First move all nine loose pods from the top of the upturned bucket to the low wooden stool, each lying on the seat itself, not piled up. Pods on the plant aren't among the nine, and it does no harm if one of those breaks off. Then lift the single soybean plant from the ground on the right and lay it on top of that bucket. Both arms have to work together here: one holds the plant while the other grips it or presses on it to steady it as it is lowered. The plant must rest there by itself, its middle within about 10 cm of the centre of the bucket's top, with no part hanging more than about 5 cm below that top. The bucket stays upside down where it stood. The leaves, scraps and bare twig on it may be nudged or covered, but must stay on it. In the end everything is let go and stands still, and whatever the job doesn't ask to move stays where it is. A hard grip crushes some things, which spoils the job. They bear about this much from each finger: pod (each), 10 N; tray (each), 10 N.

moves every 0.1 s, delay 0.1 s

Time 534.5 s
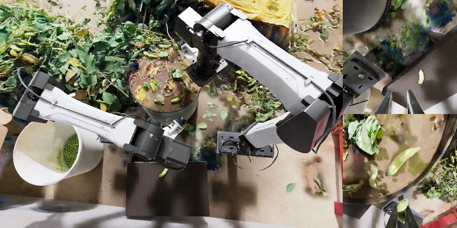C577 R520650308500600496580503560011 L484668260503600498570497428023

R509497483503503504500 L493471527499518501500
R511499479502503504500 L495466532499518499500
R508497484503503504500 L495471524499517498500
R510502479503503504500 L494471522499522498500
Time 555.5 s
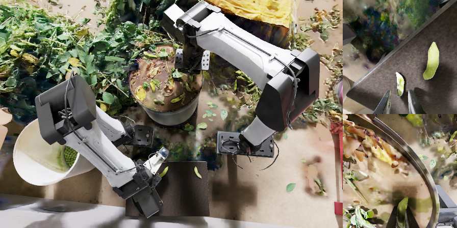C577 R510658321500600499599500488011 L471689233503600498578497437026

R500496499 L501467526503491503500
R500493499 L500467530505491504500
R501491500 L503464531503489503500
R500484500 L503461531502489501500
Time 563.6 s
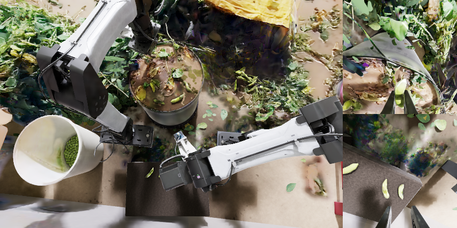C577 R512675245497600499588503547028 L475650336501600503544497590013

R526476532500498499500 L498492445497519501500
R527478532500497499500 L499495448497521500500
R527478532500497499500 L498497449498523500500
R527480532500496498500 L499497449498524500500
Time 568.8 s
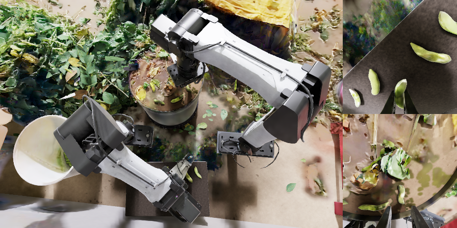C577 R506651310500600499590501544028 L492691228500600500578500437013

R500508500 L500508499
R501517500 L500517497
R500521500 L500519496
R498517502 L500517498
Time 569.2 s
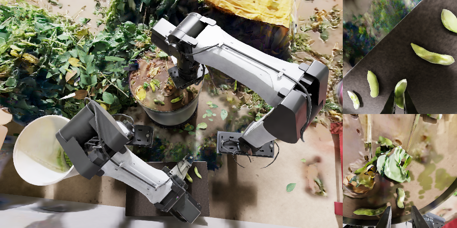C577 R507656308502600497590499544028 L492694228499600501577502436013

R496508504502500503500 L501510499
R496503504503500503500 L501506500
R497500503502500502500 L500505500
R498499502 L499505501
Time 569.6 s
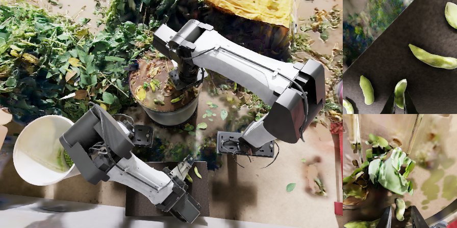C577 R507658309502600497590500544028 L492695227500600500577501436013

R498499501 L499505502500499499513
R498499501 L498505502500499499513
R498499501 L498504502500499500507
R498499501 L500502501
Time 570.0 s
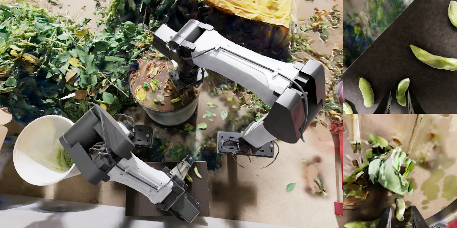C577 R507658309502600497590500544028 L492697228500600501577501436025

R498499501
R498499501
R499499501501500501481 L501488500
R499499502501500501481 L501476501
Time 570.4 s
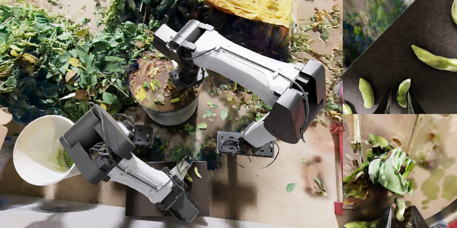C577 R507658309501600498590500544020 L492697227500600500577500436025

R500499501501500500489 L499467505500498499500
R502499500 L499460508500496499500
R503495499 L495461516500493499500
R503491499 L491464523501491501500
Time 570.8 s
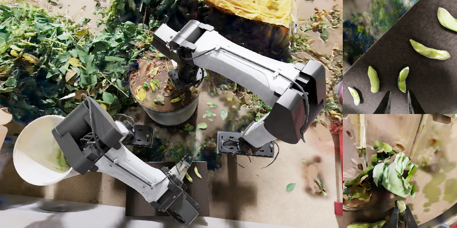C577 R506658310500600499590501544010 L491688228502600499578498438025

R502481499 L488466529502489501500
R501472499 L486468532502488501500
R506468487 L483470534502487501500
R513473473499500501500 L480472538503486502500
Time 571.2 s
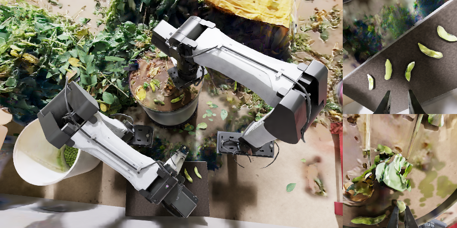C577 R506653311499600501590500544010 L490678235504600497585495448025

R522482459 L477474540503485502500
R524488452497500501500 L476475541503485502500
R524497451497500501500 L475475541503485502500
R522502453497500501500 L475475541503486501500
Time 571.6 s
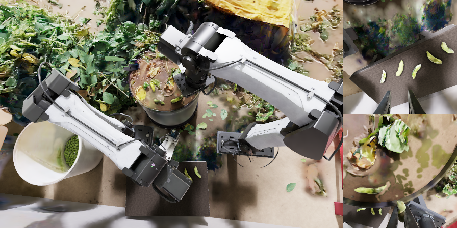C577 R512649299497600503589501545010 L485669245506600496592493462025

R520508455496500501500 L474475541504486501500
R518511457496501502500 L474475541504486501500
R516516458496501503500 L475474540504485500500
R513517459496501504500 L477472539503485499500
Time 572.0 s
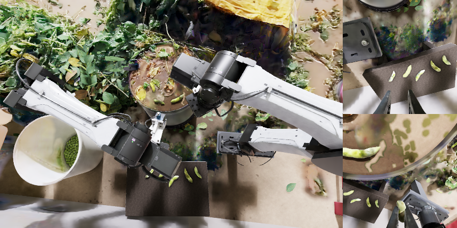C577 R520653286497600502588502547010 L479662256508600497597492477025

R510518460496502504500 L481471537503486498500
R507519461496502504500 L483473536503487498500
R504520460496503503500 L488476534504489499500
R502520460496503502500 L492478533503490500500
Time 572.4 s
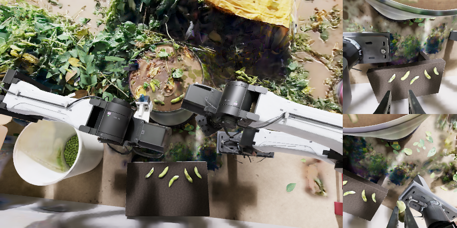C577 R525660273494600502586504550010 L475654267513599499599487498025

R498519459497504501500 L498480534503491501500
R496518459497505500500 L502481534502492501500
R495518460498507499500 L505483533500494503500
R494518462499508498500 L508484532499495503500
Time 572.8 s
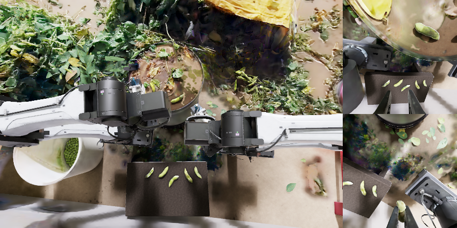C577 R525666260494600500584506554010 L476650279510599503598489518025

R493520462499508497500 L509484532499496502500
R492520462499508497500 L510484532499496502500
R492521462500507498500 L509485533499495501500
R491521462499507499500 L508485534499494501500
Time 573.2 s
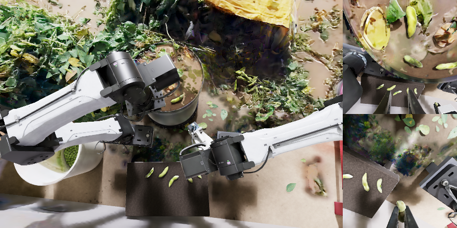C577 R523673247498600500584502554010 L480647291505600502595495530025

R491521462499506499500 L506487533499494501500
R491522462499506499500 L504488532500494501500
R491523461499505499500 L501492527500496501500
R492522461499505499500 L498496523500498501500
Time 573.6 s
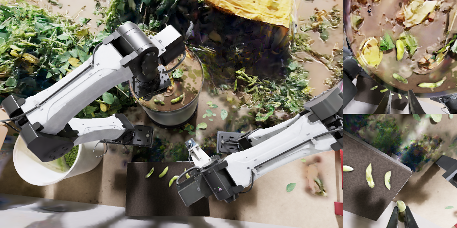C577 R522681236499600501585500553010 L481645302500600499592500540025

R491520463498505500500 L497498519501499500500
R492511473498504501500 L499496514
R491507474497504501500 L499498512503502498500
R491505475497503501500 L498500510503503498500
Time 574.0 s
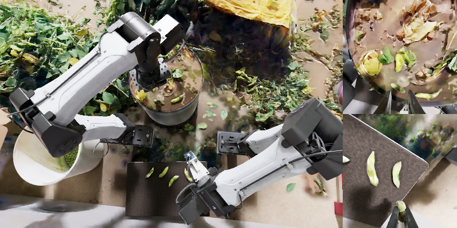C577 R520687228499600502586500551010 L480647305499600498590502543025

R494507476 L497503510503502498500
R496507479 L496504508502502499500
R497505482 L496505506
R497503484 L497503506502502499500
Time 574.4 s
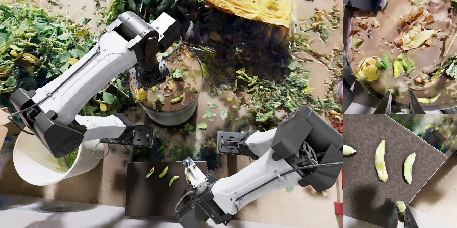C577 R519690223499600501586501551010 L480648308500600499590501543025

R498503485 L497503505
R498503486 L497502505
R499503487 L497502505
R499503488 L497502504
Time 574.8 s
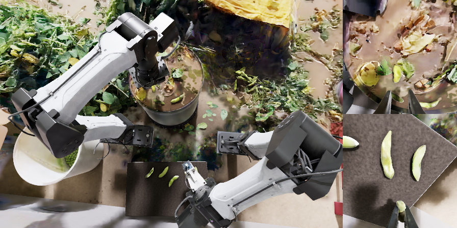C577 R518691220498600500587502550010 L479650309500600499590500543025

R500501490 L497501503
R501500492 L498499502
R501499494 L498498502
R502499495 L498498502
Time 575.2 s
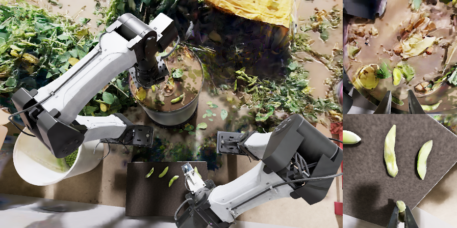C577 R518692219498600500587502550010 L479651309500600499591500542025

R502499495 L498498502
R502499495 L498498501
R502499496500500497500 L498498501
R504500499501500497500 L499498501
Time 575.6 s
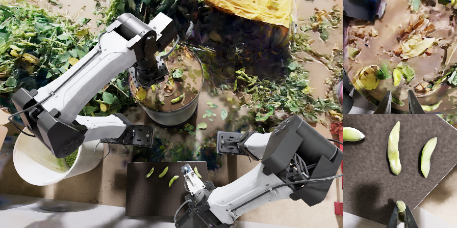C577 R517691217497600499587503550010 L479651309500600499591500541025

R504500501501500497500 L499498500
R504501502
R502500502
hold
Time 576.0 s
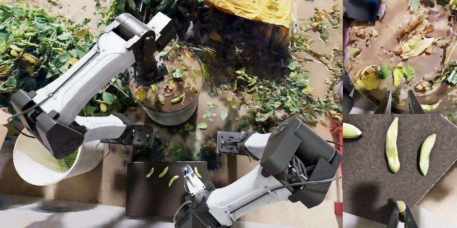C577 R518692217500600500587500550010 L479650309501600500591499541025

hold
hold
hold
R499509498 L498508501500497501500
R499518496 L496517502500494501500
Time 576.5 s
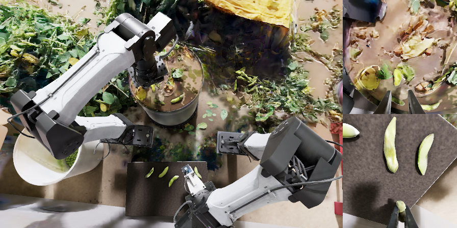C577 R518692217501600500587499550010 L478650309500600500591500541025

R499519496 L497522502500495500500
R499517497 L499521503500496500500
R500510498 L502513505501497499500
R500506499 L503507505502498498500
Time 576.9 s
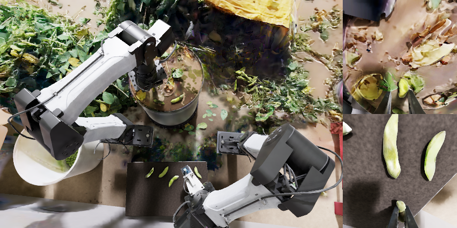C577 R518696217501600501587499550010 L477656309499600499590502543025

R501505500 L502504504
R502505501 L501503502
R502505501500500500514 L500502501
R503505501500500500514
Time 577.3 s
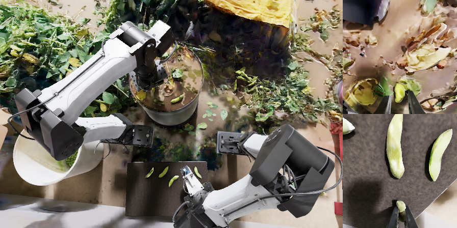C577 R517696216500600500587500550014 L477657310500600500590500544025

R502504501500500500508
R502502501
hold
hold
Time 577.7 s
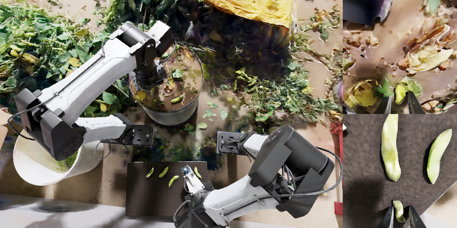C577 R518697217500600500587500550023 L477657310500600500589500545025

R500488499 L500500500499500500486
R500476500 L500500499499500500486
R501466504500497500507 L500500499499500500492
R501458507499494501507
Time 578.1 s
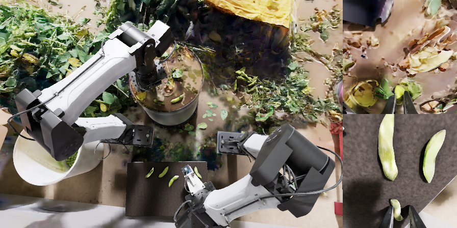C577 R518694217501600500587499550025 L477657310500600500589500545012

R504458515500490501505 L501496500
R508461523501487500500 L501492500
R509463529502484499500 L502482500
R509463531502482499500 L502473500
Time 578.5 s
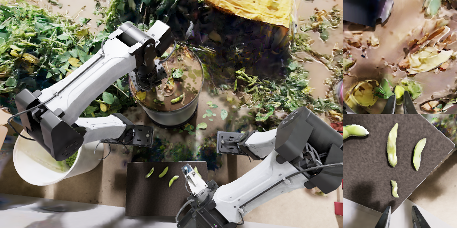C577 R520683221499600498581502558029 L477656310500600500589500545012

R511464534502479500500 L500472488500503500500
R512464534502477500500 L498477474499505500500
R512465536502476501500 L494485459498508500500
R513466537503475500500 L494488453499510499500
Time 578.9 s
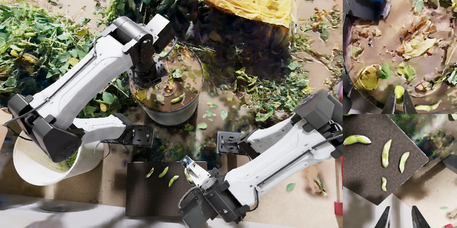C577 R522673230498600498570503572029 L478649306503600503591496541012

R513466538503475501500 L493495450499511499500
R513465538503474501500 L492501449499511500500
R512465539503473502500 L492505451499511500500
R512466540503472503500 L492506454500511500500
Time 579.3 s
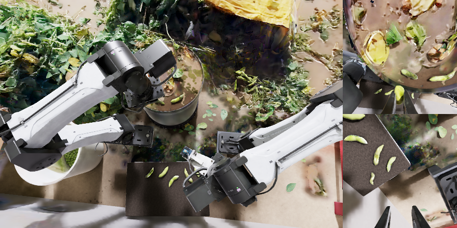C577 R525664240497600497554504584029 L478647290507600505597492525012

R512467540503472503500 L491510457501511500500
R511467540504471503500 L491514459501510501500
R509468539504470503500 L492519463502509502500
R506469539504469503500 L495521466503508502500
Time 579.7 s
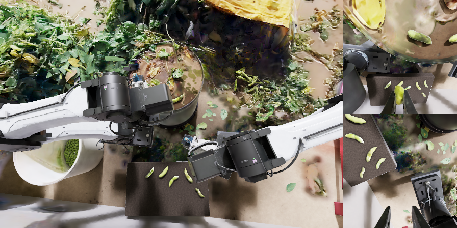C577 R527655253494600497536505593029 L476651274511599503599489504012

R502472539503468502500 L501523468503508502500
R498473537503467502500 L508522469502508501500
R490476534502466500500 L514522469502508501500
R484480531502465499500 L518524468501509501500
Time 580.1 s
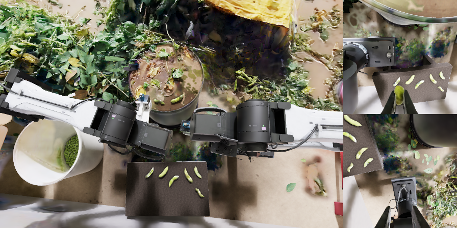C577 R526648266492600500515501599029 L475658263506600503599494488012

R477483529501466499500 L520525467500511501500
R473485528501467500500 L521524467499512500500
R470485528501469501500 L522524465498514500500
R467486528501471501500 L522524463497515500500
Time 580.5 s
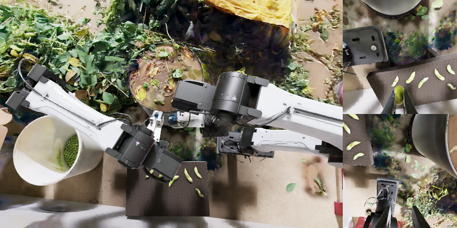C577 R518645276499600499488501599029 L481667254502600505597499475012

R466489529501473501500 L521524462497516500500
R466491530501474501500 L520524461496518500500
R468494530501476501500 L520524460496518500500
R469496531502478501500 L521523460496518500500
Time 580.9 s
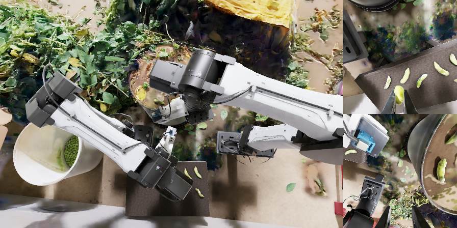C577 R507644285502600498466503594029 L486676244500600505592502461012

R475501528502482502500 L523522458496517500500
R480503525502486502500 L524520456495516499500
R485503521501489502500 L523518458495514498500
R488499516501492503500 L516511470495511498500
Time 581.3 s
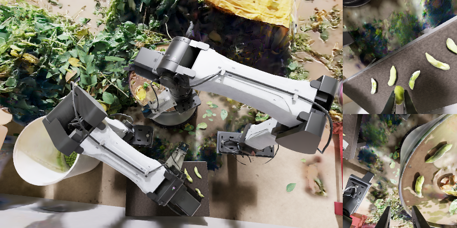C577 R501647292504600498453504588029 L492684233499600504585503448012

R491500514501495503500 L513509474496509499500
R495501512501497503500 L511508477497508499500
R495502511501498503500 L510509476498508500500
R496503511501498503500 L508508478498507500500
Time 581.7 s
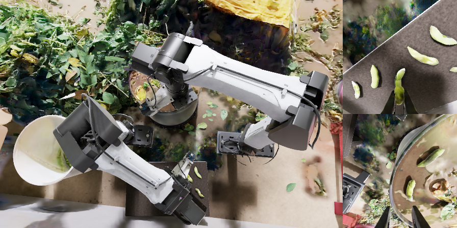C577 R499648294503600499450503586029 L496687228501600502582501443012

R497504509 L507506481498506500500
R499505508 L506505484498506501500
R499505507 L505505485498505501500
R500505506 L504505486499505501500
